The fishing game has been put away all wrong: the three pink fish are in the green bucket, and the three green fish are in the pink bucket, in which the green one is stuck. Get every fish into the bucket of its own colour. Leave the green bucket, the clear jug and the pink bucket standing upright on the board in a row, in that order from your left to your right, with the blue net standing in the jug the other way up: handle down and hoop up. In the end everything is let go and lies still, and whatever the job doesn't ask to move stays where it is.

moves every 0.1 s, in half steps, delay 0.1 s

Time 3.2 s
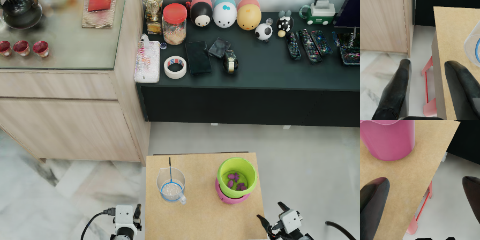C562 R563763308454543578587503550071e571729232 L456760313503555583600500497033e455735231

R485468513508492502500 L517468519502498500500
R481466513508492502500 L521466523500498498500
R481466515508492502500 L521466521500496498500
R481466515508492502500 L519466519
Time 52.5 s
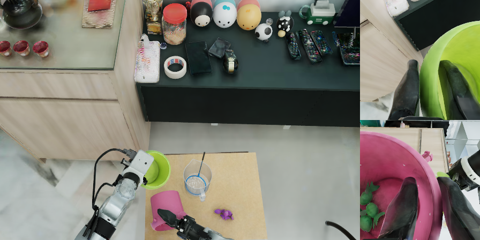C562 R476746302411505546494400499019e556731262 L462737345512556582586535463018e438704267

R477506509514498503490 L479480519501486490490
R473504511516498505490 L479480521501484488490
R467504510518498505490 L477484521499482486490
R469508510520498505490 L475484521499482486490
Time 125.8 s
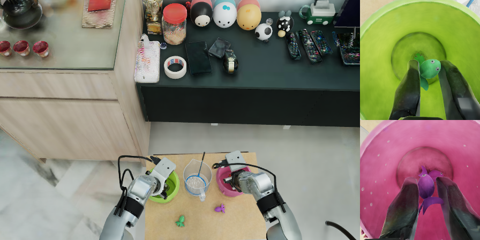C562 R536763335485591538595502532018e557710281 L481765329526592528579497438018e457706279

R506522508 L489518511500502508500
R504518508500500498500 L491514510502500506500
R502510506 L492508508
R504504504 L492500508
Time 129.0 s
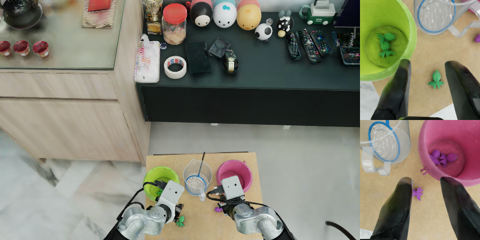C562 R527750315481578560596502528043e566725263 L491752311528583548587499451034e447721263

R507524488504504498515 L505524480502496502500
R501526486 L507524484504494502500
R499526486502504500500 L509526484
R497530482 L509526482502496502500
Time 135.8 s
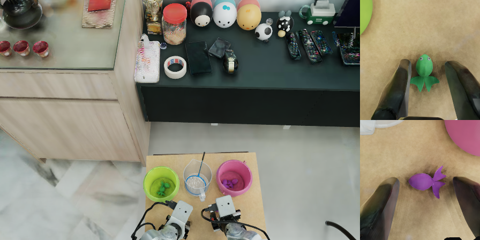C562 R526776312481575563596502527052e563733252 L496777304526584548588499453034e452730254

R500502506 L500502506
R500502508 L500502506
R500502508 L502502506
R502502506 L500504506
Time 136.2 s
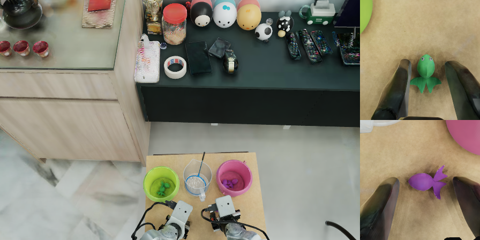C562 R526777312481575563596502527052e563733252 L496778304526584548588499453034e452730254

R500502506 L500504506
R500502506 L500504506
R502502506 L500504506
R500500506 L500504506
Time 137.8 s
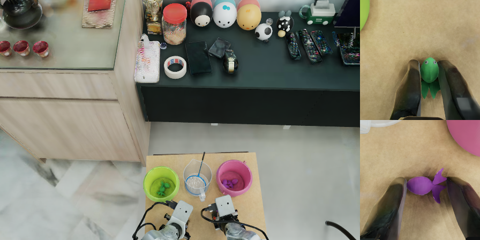C562 R525778313481575564596502527037e562733253 L497779305526583549588500453017e453730254

R500500502500500500495 L498500502500500500505
R502500502500500500505
hold
L498500502
L498500502
L498500502
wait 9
R500478498 L498476502
R500454496 L498452502
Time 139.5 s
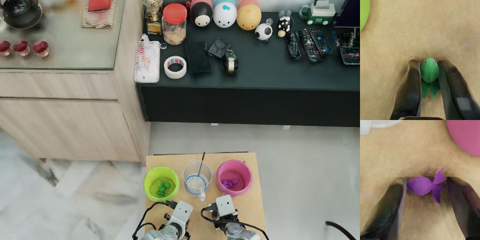C562 R526776313482575564596500527037e563732253 L495778305525584549589501453017e452729255

R494434496 L502432502
R492430496 L506428500
R494424500500500502500 L500422508502502496500
R496418504498500502500 L495416514502502494500
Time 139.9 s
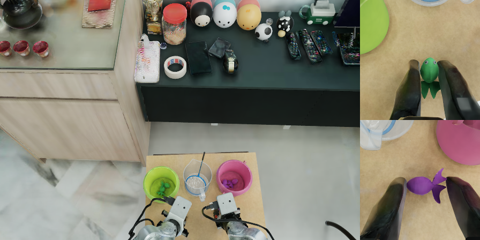C562 R527766312483575564597500526037e564731255 L494767306524583550589501454017e451727257

R498414506496502502500 L489412521504502494500
R500414504 L489414521502504494500
R511424517496502504500 L480424529502504494500
R520436531494502504500 L472434534502504492500
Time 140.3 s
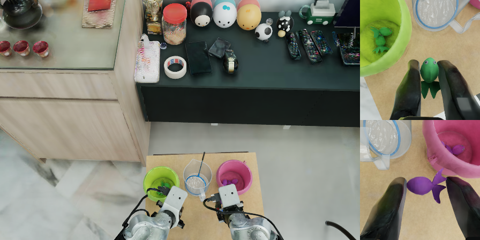C562 R528750316485576563597499525037e564728261 L490751313526581552588502453017e448722262

R524464533494502504500 L468462532502502494500
R519484525494502504500 L479480525500502494500
R517496521 L481492523
R513492523 L481494523504500498500
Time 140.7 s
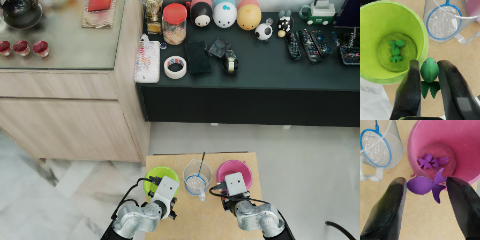C562 R532747320485578560597500524037e565724266 L486748317529581552588500452017e445718264

R515492523 L481494521
R515492523 L483492521
R513494519 L485494519
R511492517 L487494517
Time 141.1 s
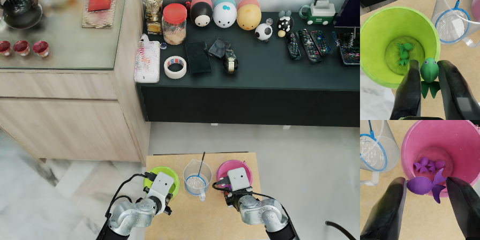C562 R533747323484579560597501524037e566722267 L483748319529580552588500452017e444717265

R511492517 L489494515
R509490519502502500500 L489494515
R509490519 L491494516504500498500
R509492517500504502500 L491494514
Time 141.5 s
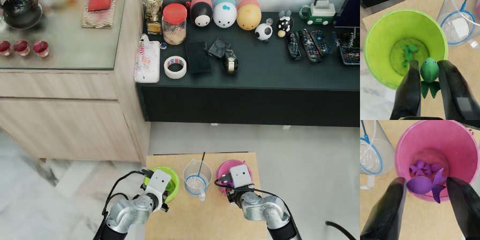C562 R535746325485579560597501524037e566721268 L481748321529580553587500452017e444715265

R509494513 L491494514
R507494512 L493494512
R505492512 L493494512
R505490512 L493492512
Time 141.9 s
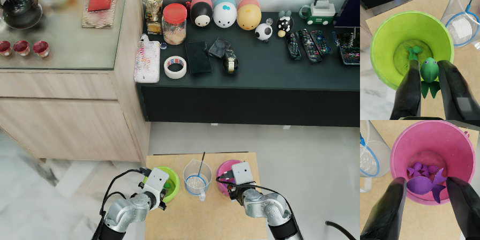C562 R536747326485579559597502523037e566720269 L480748322529580553587500451017e443715265

R505490512 L493492512
R505492512 L495492512
R505492510 L495494510
R503492510 L495494510
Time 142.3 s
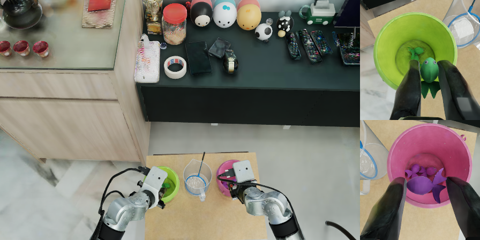C562 R537746327485579559597502523037e566719270 L479748323529580553587500451017e443714266

R503492510 L495492510
R503492510 L495492510
R504494508 L495492512504498498500
R504492508 L495492512
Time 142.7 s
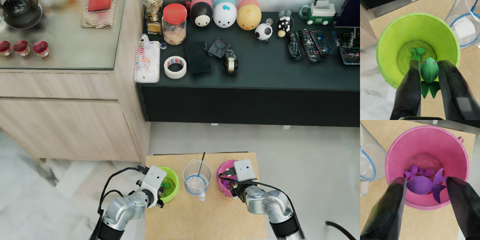C562 R537746328485579559597502523037e567719270 L478748324529580553588500452017e443713266

R503492510 L495492512
R503492510 L495492510
R503494510 L495492510
R503492510 L495492510
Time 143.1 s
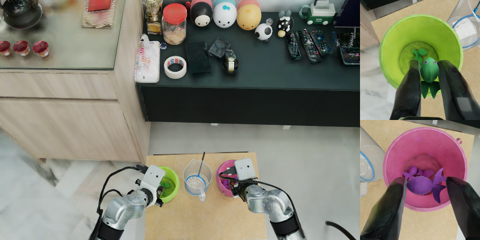C562 R538746329485579559597502523037e567718270 L478748324529579553588500452017e442713266

R502492508 L496492508
R502492506 L498490508
R500492506 L500490506
R500492506 L500490506
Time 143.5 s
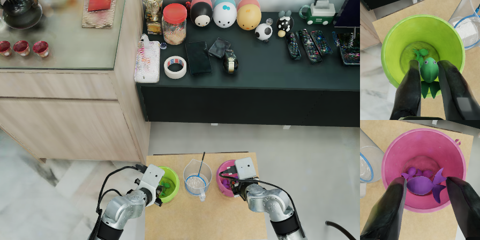C562 R538746329485579559597502523037e567718271 L477748325529579553588500452017e442713266

R500492506 L500492506
R500494506 L500492506
R500494506 L500492506
R500494504 L500492506
R500494504 L500492506
R500494504 L500492506
R500494504 L500494504
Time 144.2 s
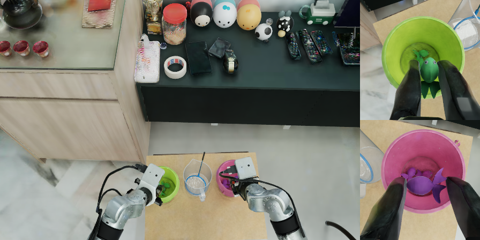C562 R538746329485579559597501523037e567718271 L477748325529579554588500452017e442713266

R500494504 L500496502
R500494504
R500494504
R500494504
R500494504
R500496504
hold
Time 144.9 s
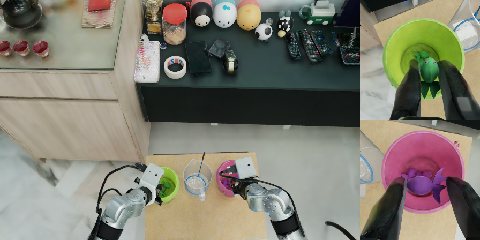C562 R538745329485579560597501523037e567718271 L477747325530579554588500452017e442713266

hold
hold
R500510504496500498500 L502512502496502502500
R500520508492500498500 L504524506492500504500
R497532510488500495500 L502534508488500507500
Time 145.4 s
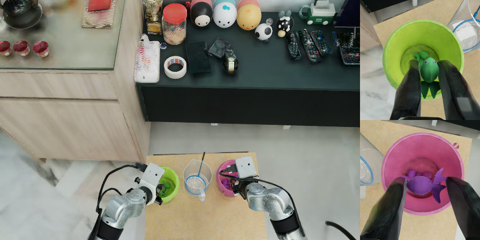C562 R538746331485580559597501523037e566717272 L478748326529580553588500452017e443712267

R496534508488500497500 L502534506488500507500
R496534508486500497500 L500534506486500507500
R498534508486498497500 L502536504486500507500
R498536508486498495500 L502538506485500509500
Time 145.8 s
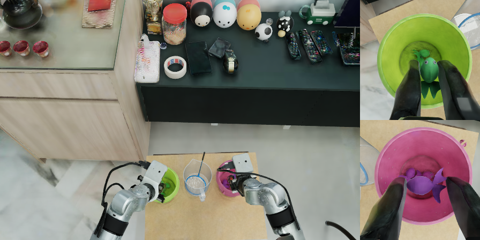C562 R538751333486584553597502523037e563716274 L478753328527584547588499452017e446712270

R498536506488498495500 L500536504487500509500
R496536506488500495500 L500536506487500509500
R498534508488500495500 L502536506485498509500
R497536510488498497500 L502536506485498509500
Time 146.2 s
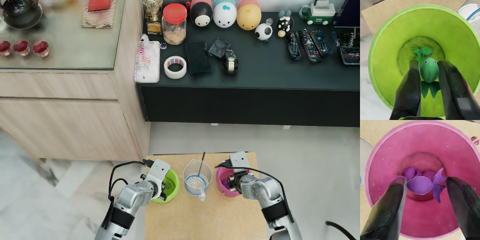C562 R537757334488588546597502523037e560714278 L480759329523589540588499452017e451710274

R500534508488498495500 L498534504487498509500
R500536506488500495500 L496536506487500509500
R498534508490500495500 L500534506490500507500
R500532508490500495500 L496534506489500509500
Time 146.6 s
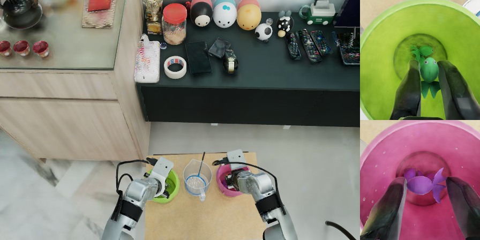C562 R536762336488590541597502523037e556712281 L480764330520592534588498453017e456709277

R502528506494498496500 L496528504494500508500
R504526504 L494524506498500506500
R504516502 L494516504
R500506502 L498506502
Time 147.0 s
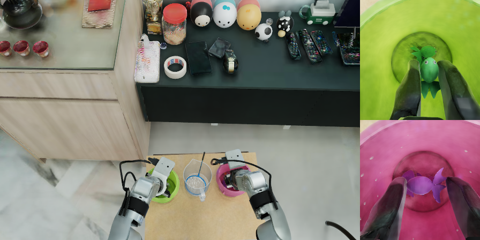C562 R537766337489592538597502523037e552710282 L480768330518593532589499454017e460709279

R498500500500498498514 L498500502500502504514
R498500500500500498508 L500500502500504502508
hold
hold
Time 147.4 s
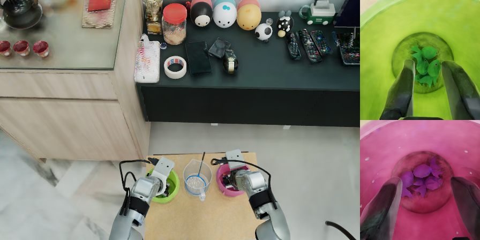C562 R537766337490592539597501523046e552710283 L480768330519593532588498453025e460709279

R494500500
R494500500
hold
R500472492506498502500 L496472494508500496500
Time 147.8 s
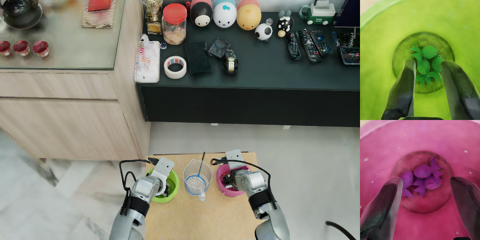C562 R537766337491592539597500523046e555712281 L479768331517593532588500453025e457709277

R501444482514498503500 L493444486519500491500
R493422474518496507500 L503422478523502483500
R483414475520494509500 L515412481527504481500
R489412477520496509500 L511408483527504481500
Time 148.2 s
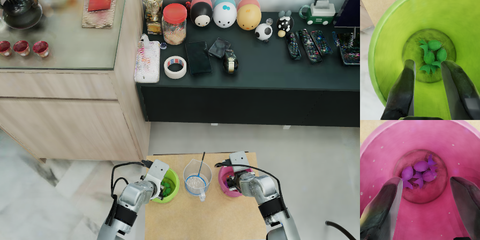C562 R539757333490588547597499523046e560714278 L477759328521588542588501453025e449711273

R493414476520496509500 L507408482527502481500
R495444482514498507500 L507438490517502487500
R495472490506498506500 L508466494509502490500
R496494496 L502490498
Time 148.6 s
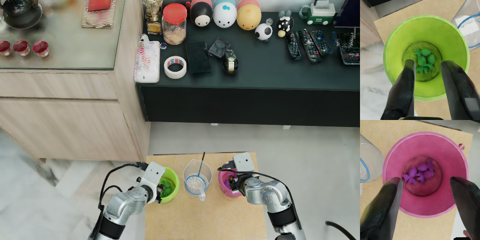C562 R538746331487583554597500523046e564715274 L477748326528581552588501452025e443712268

R498500496 L500494498
hold
hold
hold
hold
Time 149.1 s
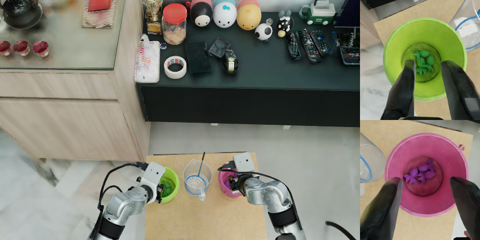C562 R538746331486583554597501524046e564715274 L477748326528581552588500452025e443712268

hold
hold
hold
hold
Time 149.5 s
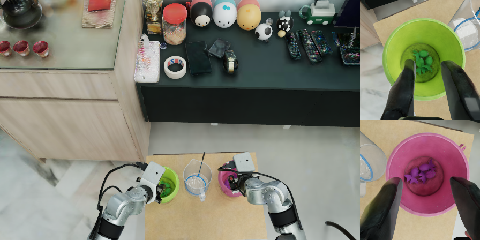C562 R538745331486583554597501524046e564716274 L477748326529580552588499452025e443712267

R490494501506498504489 L502496498502498496526
R482488507512496509489 L504490498506498492526
R473478511517496513494 L508484498511498489514
R477478513517498511500 L508482500511498489500
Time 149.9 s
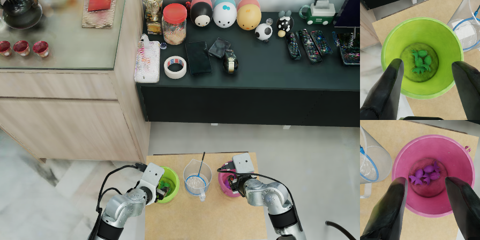C562 R535744331480579558596506526035e565716273 L478747325532577555588497453050e442713265

R477478513517498511500 L508482500511498489500
R475478515517496513500 L508480502511498487500
R473476515517496515500 L508480500513498485500
R477480511515496513500 L508482502511500489500
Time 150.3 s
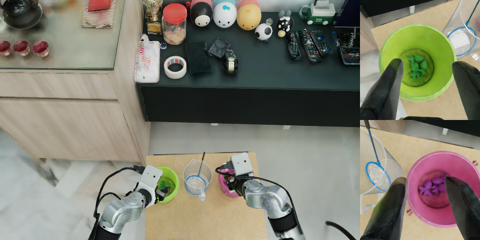C562 R531740333472572564595511529035e565718272 L479744325536572560589494454050e441715263

R477480511513496513500 L508480500511500487500
R475480511513496515500 L508482500511500487500
R475478513513496515500 L506482500511498487500
R477480511513496515500 L508482502511500489500
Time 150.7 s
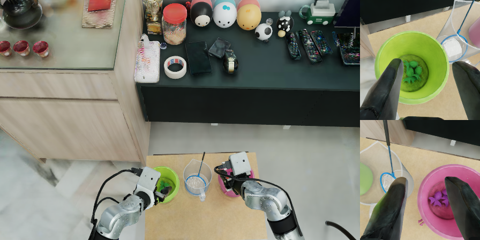C562 R527737334464565567593518532035e565719271 L480742324541566563588489454050e440716260

R481482511513496513500 L506484502509500488500
R481484509511498513500 L504486500507500490500
R483484509509498511500 L502488500507498490500
R484486507507496510500 L504488500506500492500
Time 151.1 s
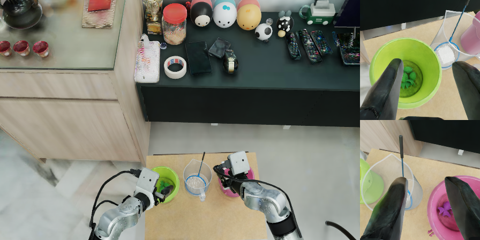C562 R524735335458559570591523535035e565719271 L481740324544561566588485454050e439717258

R486488507508496508500 L504490500506500492500
R488490507508498508500 L504490500506500492500
R490492505506500506500 L502492500504500494500
R490494503506498506500 L502492502504500494500
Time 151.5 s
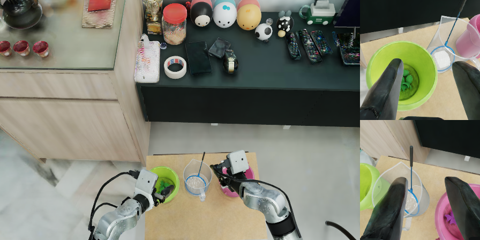C562 R522733336454554571589526537035e564720271 L482738324547557567587482454050e439718256

R490492503506498506500 L502494500504500496500
R492492506506498506500 L502496500504500496500
R492492504504498506500 L502496500504500496500
R492494504504498504500 L502496502
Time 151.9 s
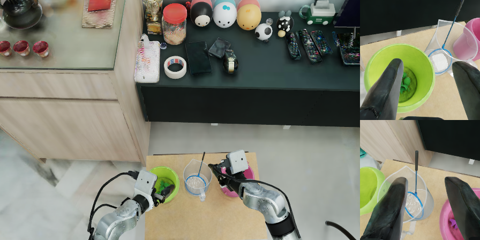C562 R521732336452551571588529539035e564720271 L482738324548555568587481454050e439718256

R494496504504498504500 L502496500504500496500
R494494504 L502496500
R496496504504500504500 L502496500504500496500
R494496504 L504496502
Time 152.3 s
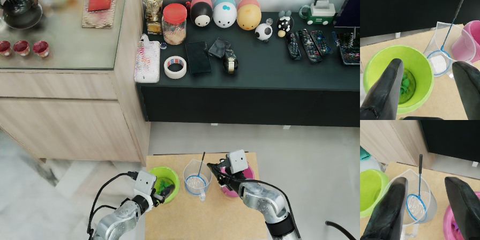C562 R520732337450549571586530540035e564720271 L482737324549553569586480453050e438718255

R494496504504500504500 L502496502502500496500
R494496504 L502498500
R494494504504498504500 L502496500502500496500
R494496504
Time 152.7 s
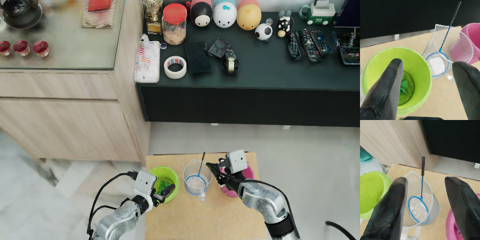C562 R519731337448548571585532541035e564721271 L482737324550552569586479453050e438719255

R496494504 L504496500502500496500
R496494504504500502500 L504498498
R494492504504498504500 L504498498502500496500
R494492504
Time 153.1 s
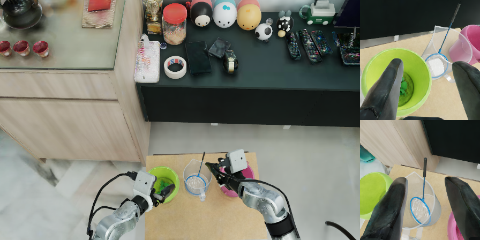C562 R518731337447546571584534542035e564721271 L482736324551551570586478453050e438719254

R496496504
R498496504
R498496504
R498496504
